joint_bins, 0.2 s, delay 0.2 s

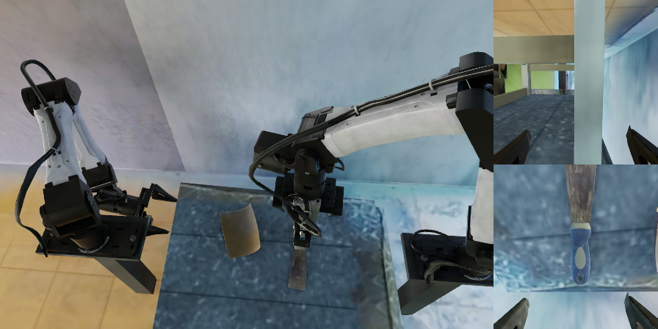R joints 74 110 70 -53 1 -99, 91 -68 427, -1 -4 -100, 11 99 -4, 91. L joints 25 170 55 -28 57 -32, 149 295 229, -4 -94 -34, 100 -4 0, 92. Camera -257 -3 1119, 55 9 -83, 9 -99 -5

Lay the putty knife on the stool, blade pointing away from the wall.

128 127 128 128 128 128 254 128 128 128 128 128 128 255
